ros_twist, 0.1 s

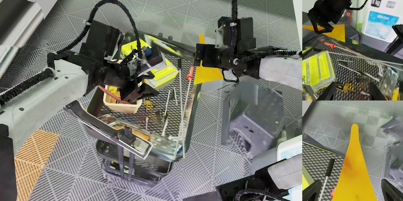R 428 -306 109, 67 -11 -74, -22 -97 -5, 93. L 327 -73 154, -8 -85 -52, -100 8 2, 52. Camera 49 76 639, 42 -24 -88, -27 -95 13

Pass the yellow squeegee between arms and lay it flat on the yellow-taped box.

right_twist: {linear: {x: 0.019, y: -0.005, z: -0.024}, angular: {x: 0.00, y: 0.00, z: 0.00}}
right_gripper: {position: 0.094}
left_twist: {linear: {x: 0.000, y: 0.000, z: 0.000}, angular: {x: 0.00, y: 0.00, z: 0.00}}
left_gripper: {position: 0.052}
